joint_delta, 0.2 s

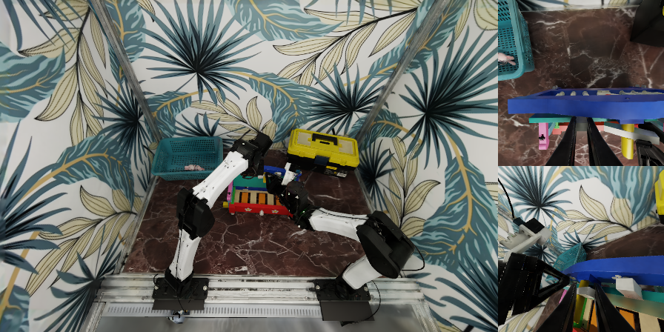R joints 39 92 44 39 13 43, 389 -32 213, 88 45 -15, 25 -71 -66, 26. L joints -37 121 126 -74 -13 -32, 410 48 210, 41 -2 -91, -5 -100 0, 16. Camera -114 68 893, 63 -1 -78, 0 -100 2

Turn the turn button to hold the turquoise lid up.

R497500511494486491501 L499504503496502499497
